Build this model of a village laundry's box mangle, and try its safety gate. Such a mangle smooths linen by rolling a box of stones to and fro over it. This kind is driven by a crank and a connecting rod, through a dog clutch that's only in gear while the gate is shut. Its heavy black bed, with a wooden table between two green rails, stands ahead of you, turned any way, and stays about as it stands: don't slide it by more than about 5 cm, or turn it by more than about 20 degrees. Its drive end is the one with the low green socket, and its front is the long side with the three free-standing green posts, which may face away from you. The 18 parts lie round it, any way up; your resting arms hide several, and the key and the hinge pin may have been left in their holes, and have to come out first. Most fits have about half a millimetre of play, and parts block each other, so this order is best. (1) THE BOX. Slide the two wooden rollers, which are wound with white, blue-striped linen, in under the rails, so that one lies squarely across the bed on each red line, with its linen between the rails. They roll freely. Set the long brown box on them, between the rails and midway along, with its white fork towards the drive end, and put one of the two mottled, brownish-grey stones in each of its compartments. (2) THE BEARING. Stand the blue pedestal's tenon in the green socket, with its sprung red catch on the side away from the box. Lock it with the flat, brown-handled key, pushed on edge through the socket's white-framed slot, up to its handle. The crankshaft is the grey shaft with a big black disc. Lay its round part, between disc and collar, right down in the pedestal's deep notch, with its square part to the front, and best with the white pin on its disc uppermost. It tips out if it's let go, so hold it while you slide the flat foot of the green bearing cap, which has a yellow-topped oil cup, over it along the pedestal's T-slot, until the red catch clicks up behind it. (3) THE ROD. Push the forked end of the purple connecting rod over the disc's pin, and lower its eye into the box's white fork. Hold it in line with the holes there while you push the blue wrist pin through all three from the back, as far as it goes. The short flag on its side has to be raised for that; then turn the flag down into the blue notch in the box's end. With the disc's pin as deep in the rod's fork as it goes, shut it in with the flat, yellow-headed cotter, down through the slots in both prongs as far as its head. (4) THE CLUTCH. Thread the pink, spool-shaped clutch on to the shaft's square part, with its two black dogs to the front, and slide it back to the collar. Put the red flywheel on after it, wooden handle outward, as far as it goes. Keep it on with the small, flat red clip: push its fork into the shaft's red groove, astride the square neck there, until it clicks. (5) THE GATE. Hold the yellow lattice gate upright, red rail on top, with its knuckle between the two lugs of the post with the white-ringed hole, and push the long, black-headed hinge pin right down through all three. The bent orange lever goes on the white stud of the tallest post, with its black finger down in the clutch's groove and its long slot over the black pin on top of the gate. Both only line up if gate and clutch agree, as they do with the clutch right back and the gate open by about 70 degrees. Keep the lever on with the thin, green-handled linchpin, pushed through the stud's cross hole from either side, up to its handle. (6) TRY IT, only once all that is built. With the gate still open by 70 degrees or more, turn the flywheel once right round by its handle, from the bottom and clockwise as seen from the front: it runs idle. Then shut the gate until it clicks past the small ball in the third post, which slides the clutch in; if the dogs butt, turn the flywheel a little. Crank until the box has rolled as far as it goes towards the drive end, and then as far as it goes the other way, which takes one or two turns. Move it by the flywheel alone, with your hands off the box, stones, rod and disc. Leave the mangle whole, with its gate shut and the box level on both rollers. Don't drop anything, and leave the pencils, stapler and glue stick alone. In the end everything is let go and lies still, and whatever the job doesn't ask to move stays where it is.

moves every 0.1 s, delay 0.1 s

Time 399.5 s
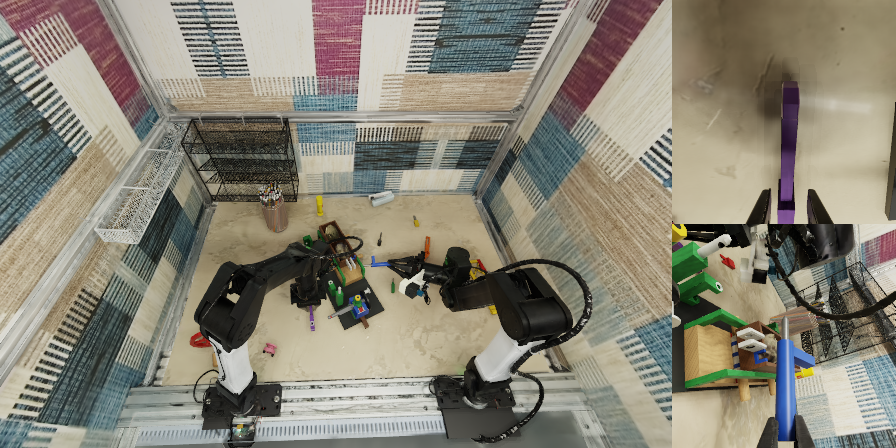C551 R539685364407511534504409540011 L480715338504599484598499518022

L501512495500501500500
L500512494499501500500
L500512493
L499511494
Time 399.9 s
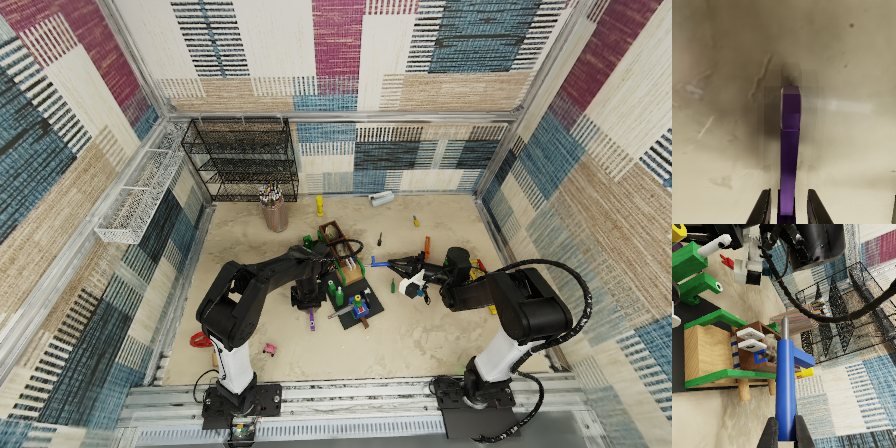C551 R539685364407511534504409540011 L480717337503599484598499518022

L500508495
L501506497
L501506497
L501505496
